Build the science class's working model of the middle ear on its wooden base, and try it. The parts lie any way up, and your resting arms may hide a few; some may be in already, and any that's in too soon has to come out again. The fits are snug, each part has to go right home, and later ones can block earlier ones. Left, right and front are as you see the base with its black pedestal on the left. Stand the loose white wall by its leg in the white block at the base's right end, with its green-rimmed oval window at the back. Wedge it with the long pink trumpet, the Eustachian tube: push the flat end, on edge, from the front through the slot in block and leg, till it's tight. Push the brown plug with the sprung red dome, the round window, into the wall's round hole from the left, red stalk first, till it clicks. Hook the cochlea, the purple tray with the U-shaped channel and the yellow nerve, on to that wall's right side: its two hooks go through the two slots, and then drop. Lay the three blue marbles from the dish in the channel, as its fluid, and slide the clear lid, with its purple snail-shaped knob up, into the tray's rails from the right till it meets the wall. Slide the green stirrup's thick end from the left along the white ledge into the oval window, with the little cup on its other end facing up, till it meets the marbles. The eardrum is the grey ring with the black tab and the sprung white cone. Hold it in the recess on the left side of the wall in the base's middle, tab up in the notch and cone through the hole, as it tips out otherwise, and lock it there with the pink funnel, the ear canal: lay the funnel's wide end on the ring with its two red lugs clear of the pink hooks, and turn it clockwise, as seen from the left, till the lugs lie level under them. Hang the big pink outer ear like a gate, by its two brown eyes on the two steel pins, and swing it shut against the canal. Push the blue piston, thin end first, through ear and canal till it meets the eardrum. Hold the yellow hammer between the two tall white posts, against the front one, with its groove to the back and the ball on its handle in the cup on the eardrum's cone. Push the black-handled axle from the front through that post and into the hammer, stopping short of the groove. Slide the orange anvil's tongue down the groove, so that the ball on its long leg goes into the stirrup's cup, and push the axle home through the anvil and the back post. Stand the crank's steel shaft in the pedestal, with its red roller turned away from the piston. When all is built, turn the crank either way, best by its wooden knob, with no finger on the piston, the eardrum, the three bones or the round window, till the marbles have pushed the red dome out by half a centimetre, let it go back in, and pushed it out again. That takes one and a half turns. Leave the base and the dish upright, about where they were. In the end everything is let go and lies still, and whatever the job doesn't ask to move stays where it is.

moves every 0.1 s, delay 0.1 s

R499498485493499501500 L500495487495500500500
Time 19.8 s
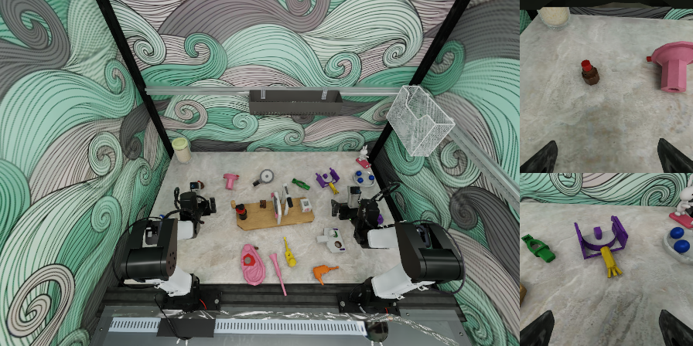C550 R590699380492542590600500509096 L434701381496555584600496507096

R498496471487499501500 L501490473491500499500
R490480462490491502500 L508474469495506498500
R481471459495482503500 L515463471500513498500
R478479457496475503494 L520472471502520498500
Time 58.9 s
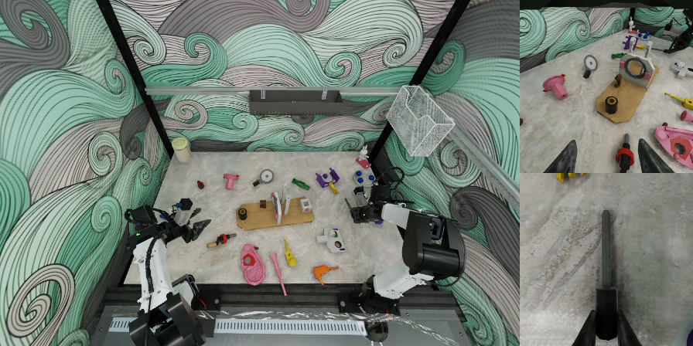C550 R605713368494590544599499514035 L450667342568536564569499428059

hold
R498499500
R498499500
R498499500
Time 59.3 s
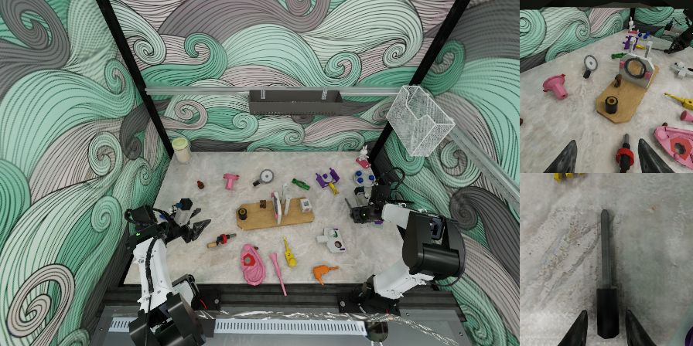C550 R605713368494590544599499514035 L450667342568536564569499428059

R498499500
hold
hold
hold
hold
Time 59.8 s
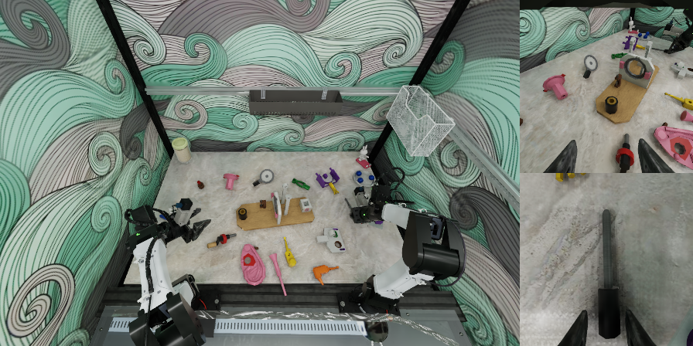C550 R605713368493590544599500514035 L450667342568536564569499428059

hold
R500495499
R501491497
R501488494
R501484493500500500500
R502478491
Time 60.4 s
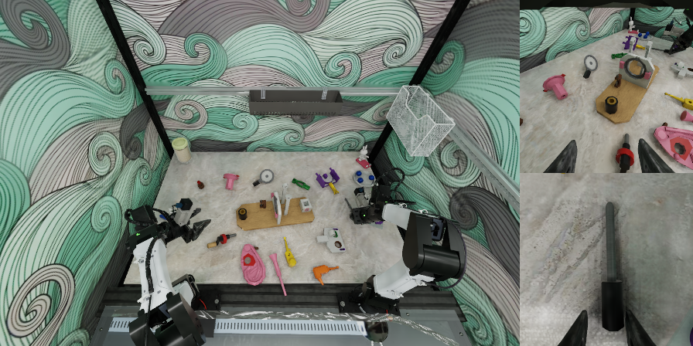C550 R604712366493590542599501514035 L450667342568536564569499428059

R502475490
R504469491502500499500
R504464492503500499500
R496465492508494502500 L505504506496502502500
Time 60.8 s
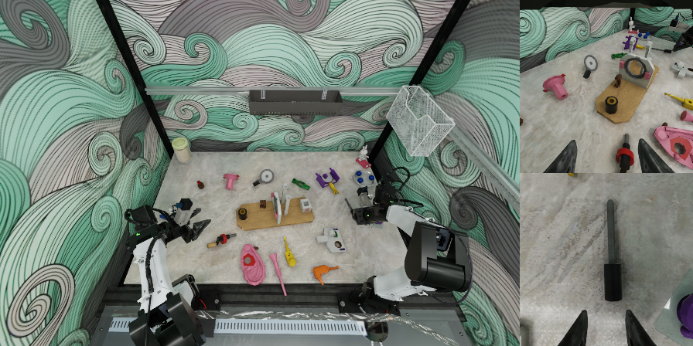C550 R605705363493590542599501513035 L450667342568536564569499428059

R486468491511488506500 L509508512492504504500
R479469488515483508500 L519511519489508507500
R474472482516480509500 L524513523487509509500
R474473480516481509509 L530513521488508510500
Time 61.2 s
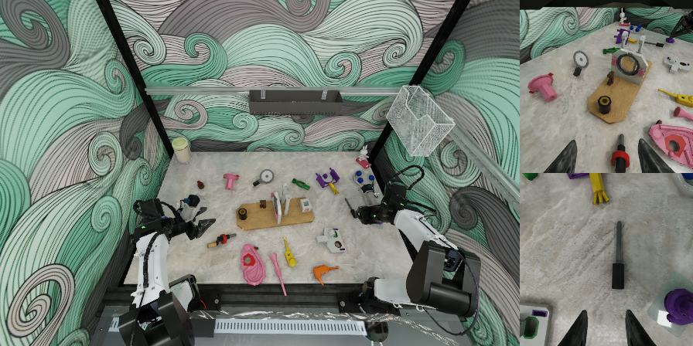C550 R601695360483583553597505525035 L458670346573545551560494420059

R475473482517481509509 L532512519489507511500
R479477486514484507505 L527508516493504509500
R480480486513485507507 L528507514494503509495
R480481485512485507507 L530507511495503508495
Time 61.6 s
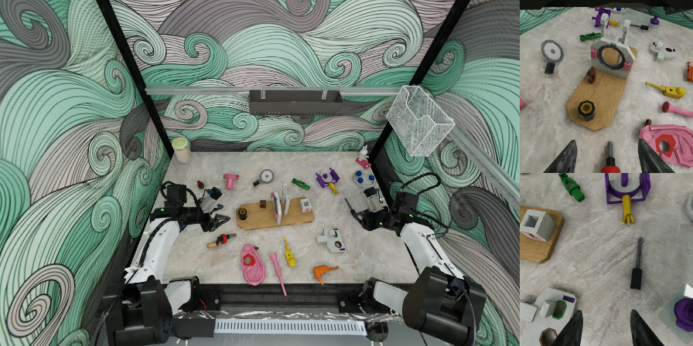C550 R596687355469572562592506539047 L470674348574557537550490414058

R480481484512486507500 L536505510496504508500
R481480483513486507507 L537504509498504508500
R481481483513486507507 L537504508499504507500
R482481483512487507500 L538503507500504507500
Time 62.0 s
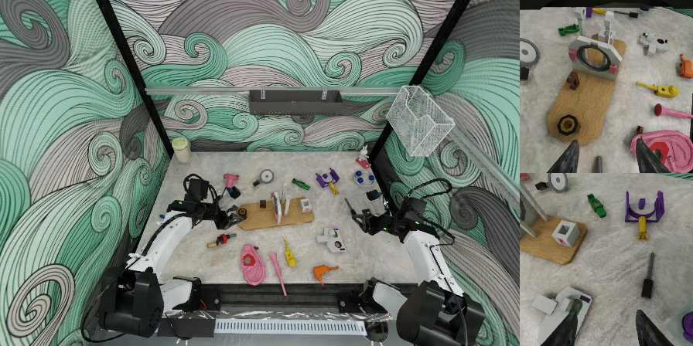C550 R592681351458562566587506550057 L484676347573564525541489409055

R481481483512487506500 L539503507501503506494
R482481483512487506500 L540502506502503505494
R483482483512488506500 L540502505503503504500
R486488487508491505500 L526500508503500503500
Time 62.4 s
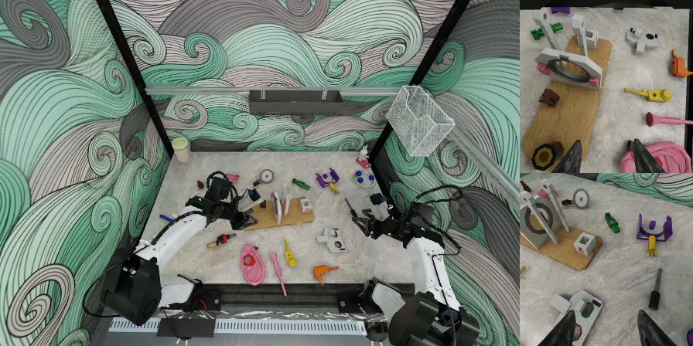C550 R589675347448552568581503559057 L497678345571569517533490406050

R487489488508491505500 L527500507503500502500
R487488488508491505500 L532501505503502502500
R488486487509491505500 L541502503504504502500
R489489489507493504500 L531501504504502501500
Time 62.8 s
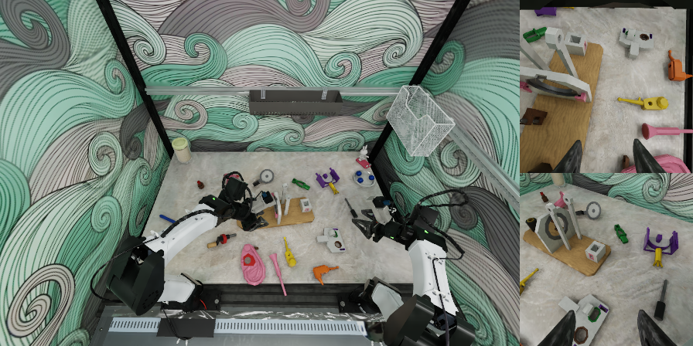C550 R586672345442545568577502564057 L507679343569571513527492404050

R490489490507494504500 L530502505504501501500
R491489491506494504500 L534502504504502501500
R491488491506494505500 L542505503504503501500
R492491493505495504500 L545509500504504501500
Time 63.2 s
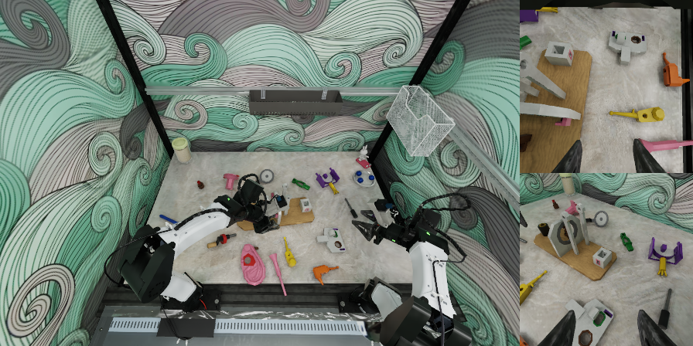C550 R585670342438540567573500568057 L518681341568573510521493402050

R494492495504497503500 L543511501504503501500
R496493497503498502500 L543511503504502500500
R497494498 L543513504504501500500
R498495498 L543516504504501500500
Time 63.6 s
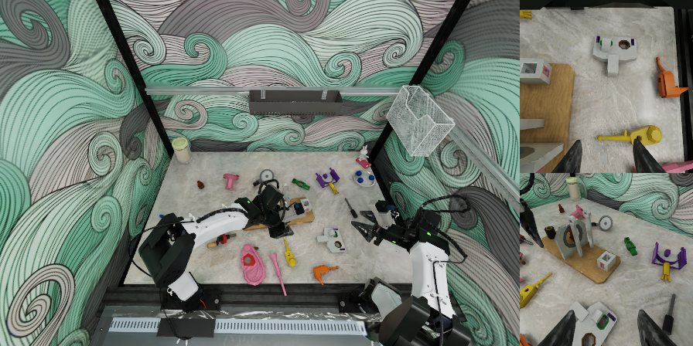C550 R584669342436538567572500569057 L529686338566574506515494401050

R498496498 L541517504504501500500
R498496498 L538519505504501500500
R499497499 L534518506504500499500
R499498500 L530515507505500499500
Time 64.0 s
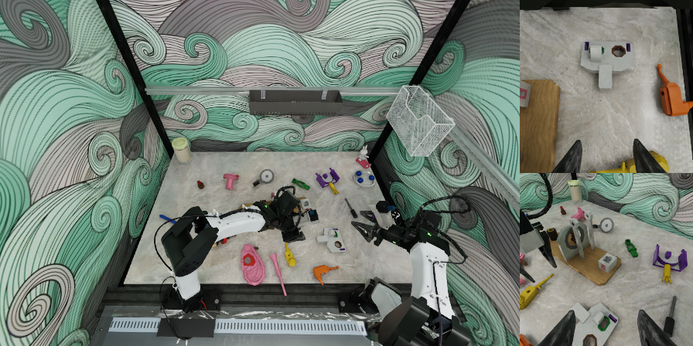C550 R583668341435536567572500570057 L542694337564576503511496401050

L526512507504500499500
L520507508504499498500
L517506507504499498500
L514507506503499498500
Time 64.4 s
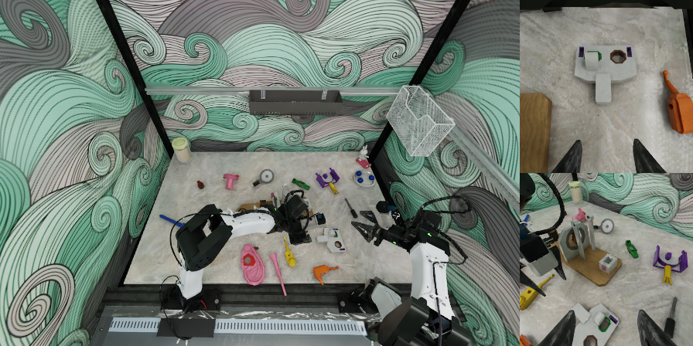C550 R583668341435536567571500570057 L546697337564577504509497400050

L515508506503499499500
L514508505
L513507505
L513507505
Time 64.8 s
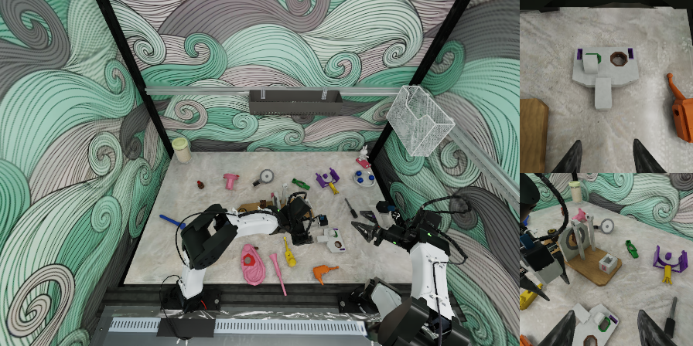C550 R583668341435536567572500570057 L549700336564577504508498400050

L513507505502499499500
L511506506
L509504505
L507502505
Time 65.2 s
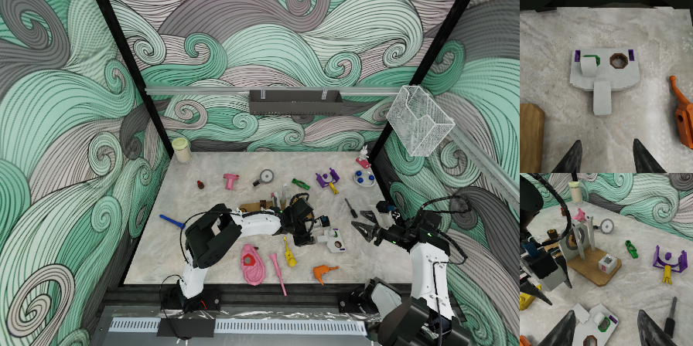C550 R583668341435536567572500570057 L551701337564577504508498400050

L507502505
L507502505
L506502505
L505502504
L503501502
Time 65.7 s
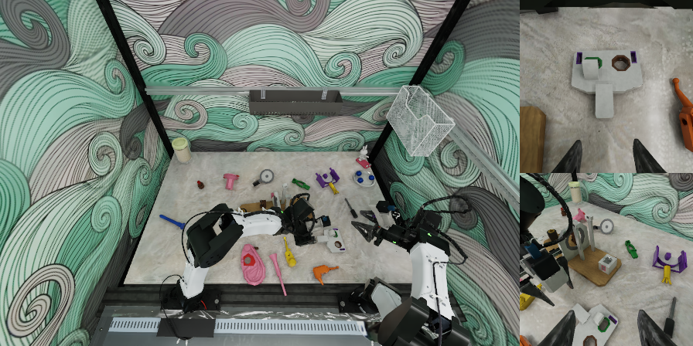C550 R583668341435536567572500570057 L552702337564577505509499400050

L502499501
hold
hold
hold
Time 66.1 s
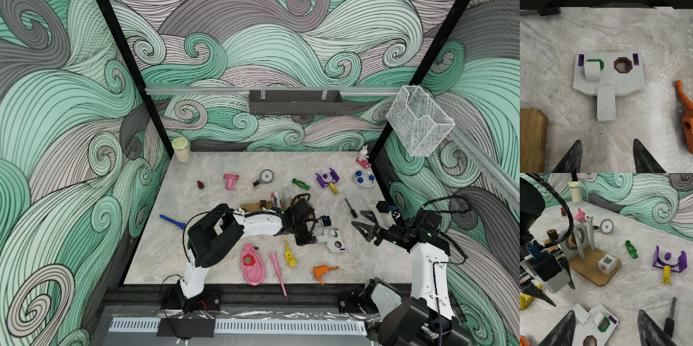C550 R583668341435536567572500570057 L553702338565576506509500400050

hold
L506508501
L512514501
L511514501
L510515500
L510511501
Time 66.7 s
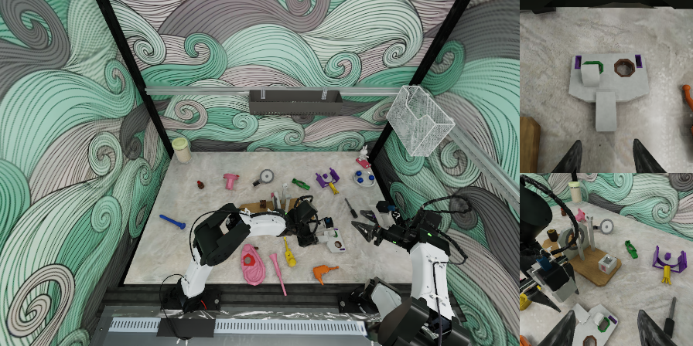C550 R583668341435536567572500570057 L555706338564577505509499400050

L512510503
L509508502
L506507501
L505506501
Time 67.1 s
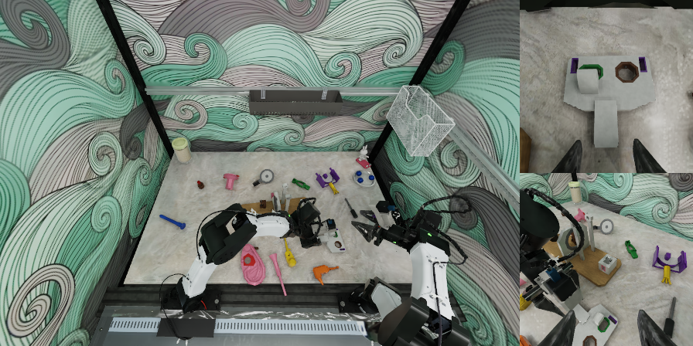C550 R583668341435536567572500570057 L559709338564576505509499400050

L506506502
L507508501
L506509501
L505508500
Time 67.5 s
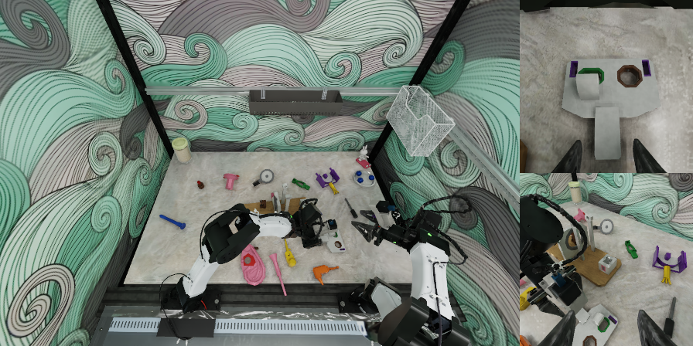C550 R583668341435536567572500570057 L561711339565576506509500400050

L503505500
L501503500
hold
hold
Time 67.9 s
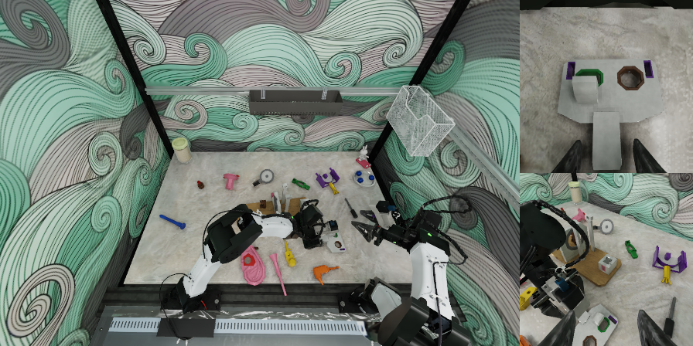C550 R583668341435536567572500570057 L562712339565576506509500400050

hold
L500502500
L500502500
hold
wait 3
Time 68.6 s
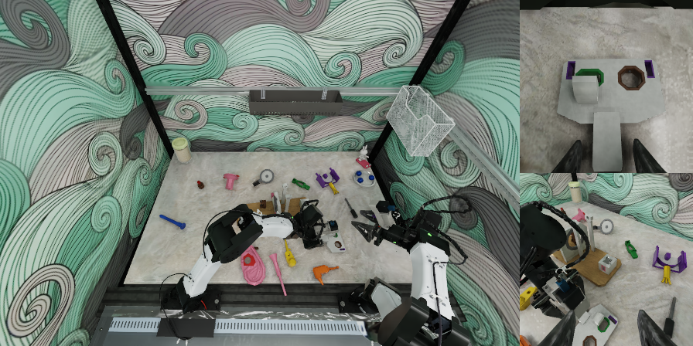C550 R583668341435536567572500570057 L562712339564576506509500400050

L500500500500501499460
L499500500500501499460
L499500500500501499470
L499500499500501500477
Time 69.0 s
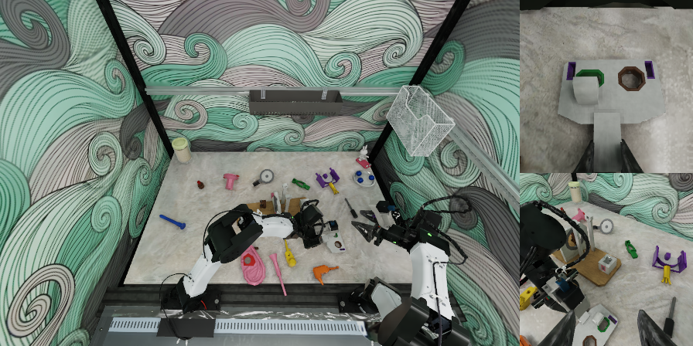C550 R583668341435536567572500570057 L562712339565576506509500400024

L499501499500501500477
L499500499500500500477
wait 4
L499491499
L498482499
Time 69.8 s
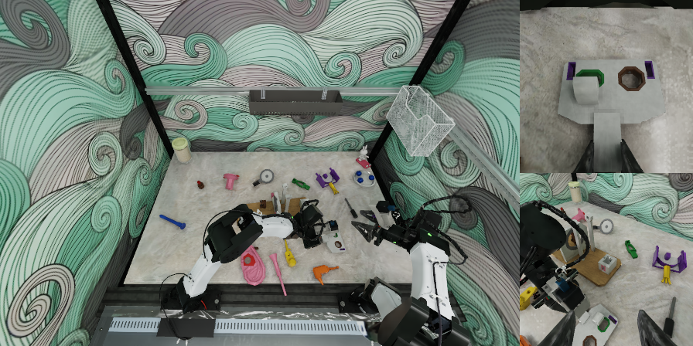C550 R583668341435536567572500570057 L562712339565576506509500400024

L499474499
L499465499
L504454508501499491490
L510444517503498482490
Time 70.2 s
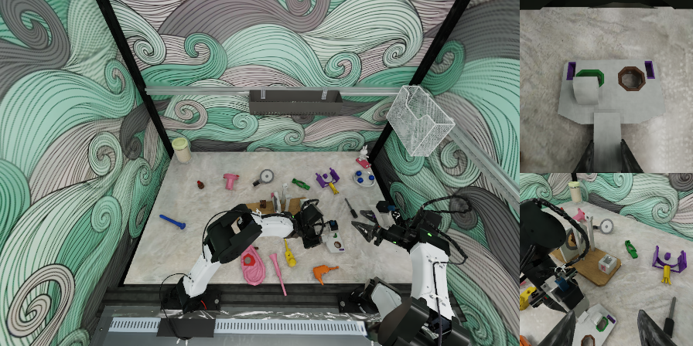C550 R583668341435536567572500570057 L561711338563578505509499400024

L512434522503497475490
L509429526502495472490
L506436522502496475490
L505433519502497476490
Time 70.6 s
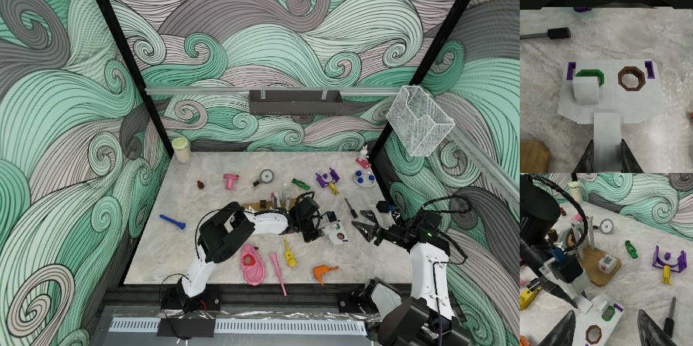C550 R583668341435536567572500570057 L562700344576565508513497401024

L503430516503498476490
L500431515503499477490
L496428516504499476490
R500500499499500501500 L494426515505499476490
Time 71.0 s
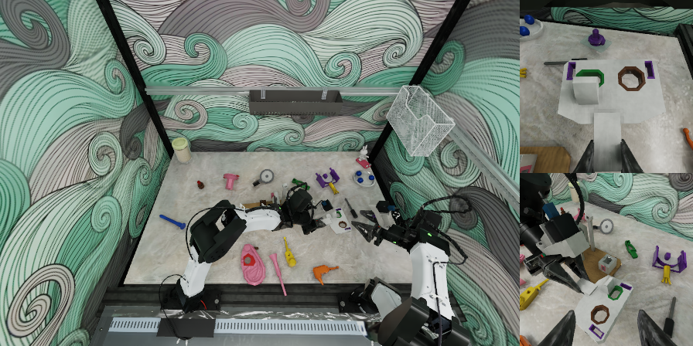C550 R583668341435536567572500570057 L561688349585552510515494401024

L492427514505499476490
R498496501494501503500 L490425512506500476490
R496492502489502506500 L488424510507500476490
R496489503485503508500 L485423509508501476490
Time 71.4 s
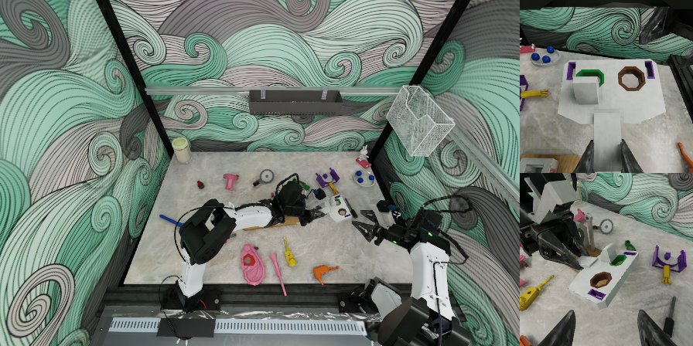C550 R583666342435537567572502569057 L558676353592537513516493402024

R496494501487503507500 L490436506507501481490
R495494501484504508500 L488436503509502480490
R493492502482504508500 L484436501510502479490
R493488504481504508500 L480435500510502478490
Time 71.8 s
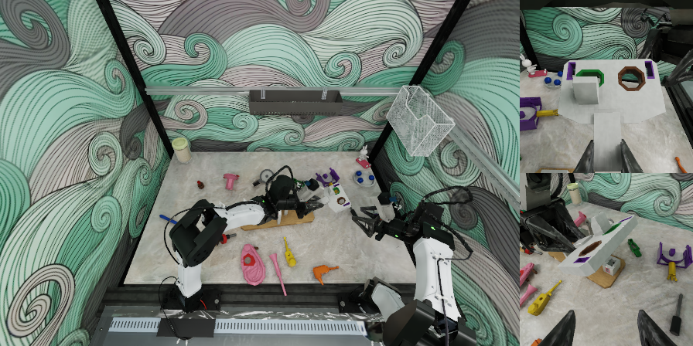C550 R582662343434541563573514567057 L555665354597523513515494401024

R492486506479506508500 L470435501514502474490
R490487506477507509500 L463438498517502472490
R492492504481507508500 L469448496515502476490
R493494503481508507495 L477468494511502483490
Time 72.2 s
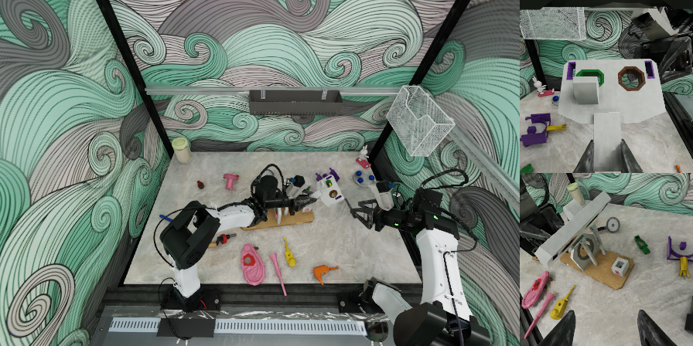C550 R578655345433546558573529562057 L546658356599504514514498401024

R492496502480508507495 L484485491508502487490
R491495503481507506500 L485500490505502491490
R489493505480509507500 L486511493503501494490
R487493505478511507500 L489518497502500496490
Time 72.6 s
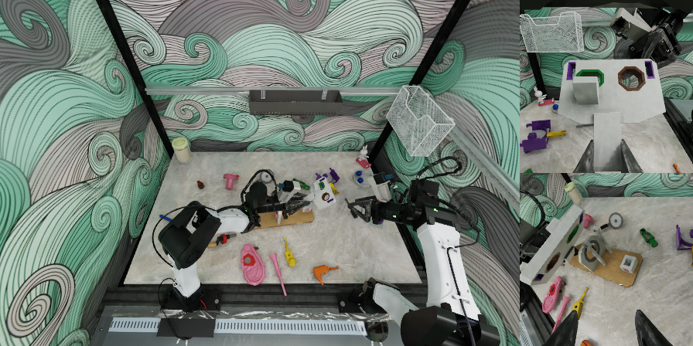C550 R575651346433552554574542552053 L542660352599497511511500401024

R484492505476512507492 L493511499502499497490
R484492506475514507492 L495500502502499497490
R484492506476515507495 L497487503504499496490
R484492505477515507500 L497484504504498495490
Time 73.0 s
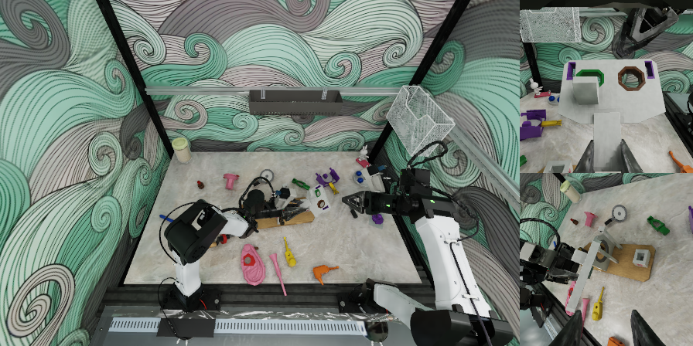C550 R569647347434557548575554538045 L540667351599498510510498401024

R490496504483513505500 L497486504503498496490
R492496504487511503500 L497487504503498496490
R493497503489509502500 L498490504502498497490
R492495504491507502500 L498492503
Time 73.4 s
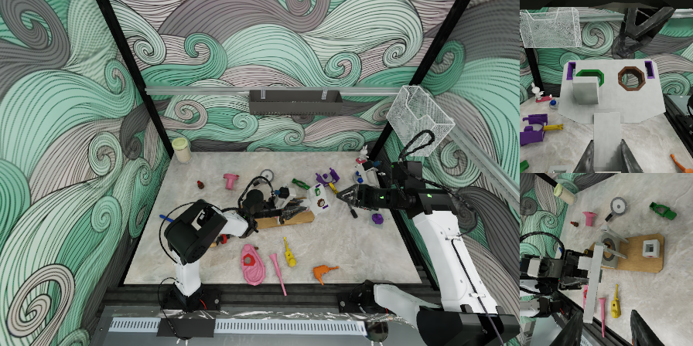C550 R563644347435562545575563521044 L540665352599495511511500401024

R493495504493506502500 L499494502
R496498504495504501500 L500495502
R496499504496504500500 L500496502
R496498504496503500500 L500496501
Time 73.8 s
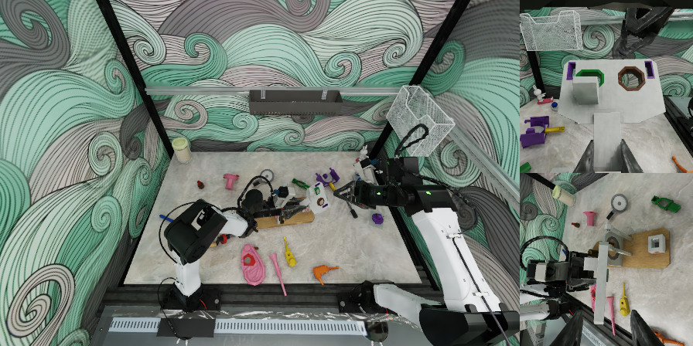C550 R561642348436563544574566514044 L540664352599495511511500401024

R495496504497503500500 L500496501
R495495504497503500500 L500496501
R496498504498503499500 L500496500
R498500504 L500497500
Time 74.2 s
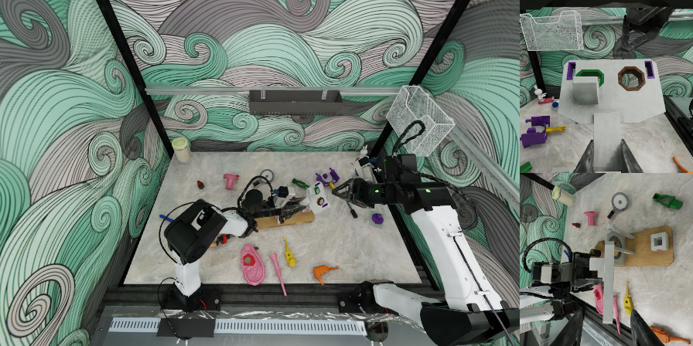C550 R559640347436564543574566512044 L540664352599494511511500401024

R500502504 L500497500
R501502505
R501501505
R500501504
